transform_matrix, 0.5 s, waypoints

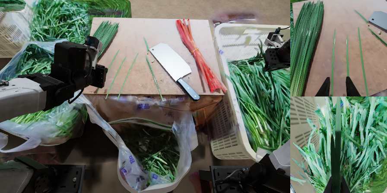R 405 -488 33, 1 -6 -100, -3 -100 6, 12. L 361 170 82, 69 -22 -69, -30 -95 0, 28. Camera 40 11 561, 41 0 -91, 1 -100 0
right matrix: 0.999 -0.031 0.014 0.405 -0.030 -0.998 -0.061 -0.488 0.016 0.061 -0.998 0.033; gripper: 0.012
left matrix: 0.657 -0.297 0.693 0.361 -0.204 -0.955 -0.216 0.170 0.726 0.001 -0.687 0.082; gripper: 0.028

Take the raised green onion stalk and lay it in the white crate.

right matrix: 0.999 -0.005 -0.049 0.405 -0.006 -1.000 -0.015 -0.490 -0.049 0.015 -0.999 -0.042; gripper: 0.011
left matrix: 0.692 -0.315 0.649 0.376 -0.227 -0.949 -0.218 0.181 0.685 0.003 -0.729 0.053
